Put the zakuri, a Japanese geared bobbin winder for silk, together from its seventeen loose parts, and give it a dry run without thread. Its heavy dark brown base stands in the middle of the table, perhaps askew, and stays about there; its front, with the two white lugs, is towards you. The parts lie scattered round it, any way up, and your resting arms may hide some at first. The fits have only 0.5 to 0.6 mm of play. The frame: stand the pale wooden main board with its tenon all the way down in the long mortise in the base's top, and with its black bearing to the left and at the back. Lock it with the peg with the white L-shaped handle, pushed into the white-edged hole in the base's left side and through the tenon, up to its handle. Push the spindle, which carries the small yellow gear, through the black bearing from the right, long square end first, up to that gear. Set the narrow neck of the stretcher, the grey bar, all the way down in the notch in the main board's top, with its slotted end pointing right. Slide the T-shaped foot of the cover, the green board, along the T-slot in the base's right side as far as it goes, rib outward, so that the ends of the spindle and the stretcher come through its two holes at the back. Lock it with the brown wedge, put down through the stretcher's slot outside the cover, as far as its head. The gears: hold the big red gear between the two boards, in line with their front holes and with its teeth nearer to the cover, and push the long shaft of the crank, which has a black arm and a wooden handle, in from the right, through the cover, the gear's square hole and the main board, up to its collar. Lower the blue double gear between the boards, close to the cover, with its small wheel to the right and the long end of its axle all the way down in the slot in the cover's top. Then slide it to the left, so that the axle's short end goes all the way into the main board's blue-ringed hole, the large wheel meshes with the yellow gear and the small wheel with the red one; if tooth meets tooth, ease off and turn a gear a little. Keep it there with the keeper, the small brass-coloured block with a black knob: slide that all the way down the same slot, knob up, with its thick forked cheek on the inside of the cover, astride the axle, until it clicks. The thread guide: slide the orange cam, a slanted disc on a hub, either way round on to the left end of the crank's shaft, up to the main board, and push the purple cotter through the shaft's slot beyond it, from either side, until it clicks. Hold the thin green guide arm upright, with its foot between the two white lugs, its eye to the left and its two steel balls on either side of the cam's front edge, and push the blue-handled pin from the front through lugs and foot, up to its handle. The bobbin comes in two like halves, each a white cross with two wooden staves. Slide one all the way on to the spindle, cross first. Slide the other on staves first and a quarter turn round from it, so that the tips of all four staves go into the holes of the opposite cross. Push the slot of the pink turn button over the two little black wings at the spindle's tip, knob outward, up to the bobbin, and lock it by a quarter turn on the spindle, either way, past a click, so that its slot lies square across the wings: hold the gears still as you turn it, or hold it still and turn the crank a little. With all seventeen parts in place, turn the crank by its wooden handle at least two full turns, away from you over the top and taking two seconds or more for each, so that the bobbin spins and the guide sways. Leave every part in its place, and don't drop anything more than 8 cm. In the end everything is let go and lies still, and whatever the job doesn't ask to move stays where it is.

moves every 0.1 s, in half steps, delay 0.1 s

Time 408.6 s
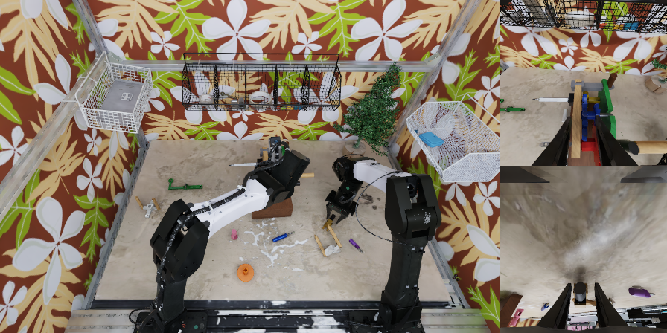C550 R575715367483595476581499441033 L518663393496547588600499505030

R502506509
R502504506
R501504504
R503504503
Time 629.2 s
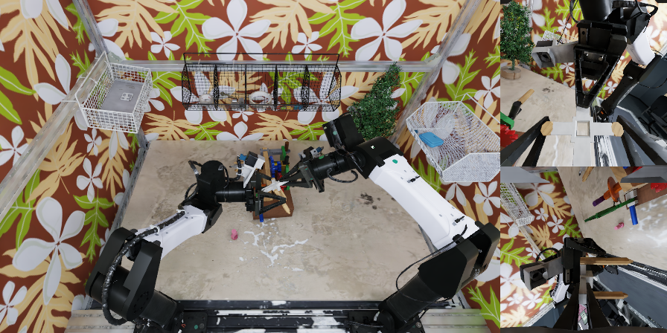C550 R521639354416555499551578465009 L523646351600500499499456410090

hold
L499502498500500500460
L500502497500500500460
L500500497500502500460
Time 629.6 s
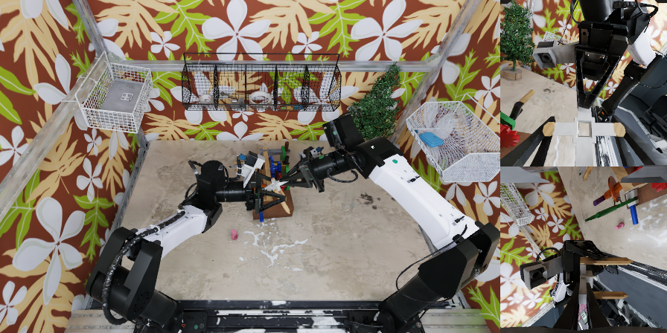C550 R521639354416554499551578465009 L523646352600500499499457410075

L500500497500500500460
L499500498500500500460
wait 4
R500500500500500500514
R500500500500500500510
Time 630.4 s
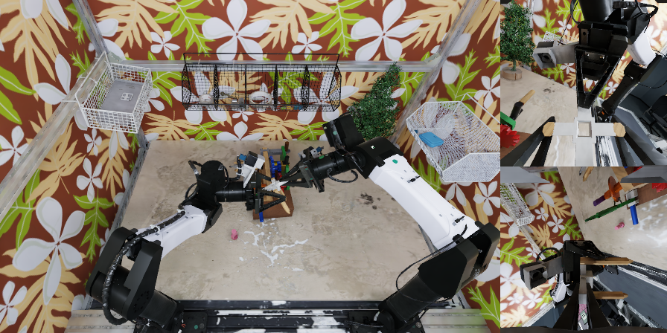C550 R521639354416554499551578465009 L523646352600500499499457410075

R500500500500500500508
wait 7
R516492495
R532484492497498500500
R549472491
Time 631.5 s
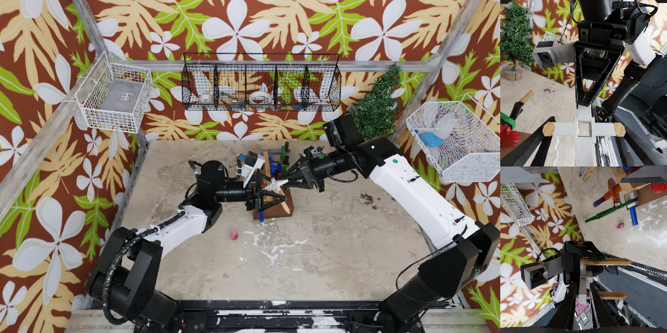C550 R522639355416555500551578465019 L523646352600500499499457410075

R556456486
R549466510509498492500 L489498519486492501490
R539482535519502485500 L479494538473484501490
R502516570530506473500 L456486574453470499490
